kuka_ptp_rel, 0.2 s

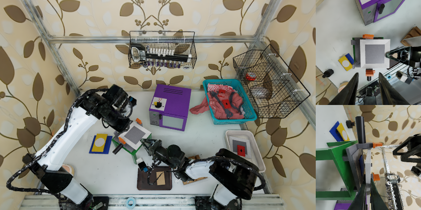R joints 55 91 25 63 0 -87, 244 40 175, 58 82 -3, 7 -1 100, 8. L joints -35 93 110 -91 1 2, 270 120 276, 24 -16 -96, -60 -80 -1, 41. Camera -123 -40 907, 63 1 -78, 0 -100 -1

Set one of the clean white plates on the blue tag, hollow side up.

R: PTP_REL {A1 -0.20, A2 0.53, A3 -0.12, A4 0.41, A5 -0.52, A6 -0.04}
R: GRIP(0.0)
L: GRIP(41.7)
